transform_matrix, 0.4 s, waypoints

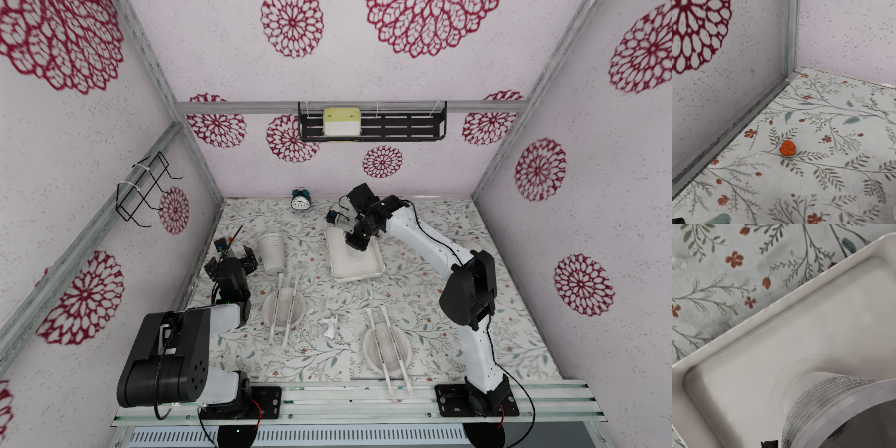R 419 10 137, 25 34 -91, 91 -39 11, 11. L 382 397 126, 87 44 -24, 45 -89 -1, 91. Camera -54 60 800, 64 -1 -77, -1 -100 0
right matrix: 0.318 0.914 0.253 0.419 0.856 -0.392 0.339 0.010 0.408 0.109 -0.906 0.137; gripper: 0.011
left matrix: 0.220 0.449 0.866 0.382 0.094 -0.893 0.439 0.397 0.971 -0.015 -0.238 0.126; gripper: 0.091

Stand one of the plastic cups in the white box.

right matrix: 0.310 0.920 0.240 0.425 0.860 -0.379 0.341 0.015 0.405 0.100 -0.909 0.109; gripper: 0.006
left matrix: 0.219 0.449 0.866 0.382 0.094 -0.893 0.439 0.397 0.971 -0.015 -0.238 0.126
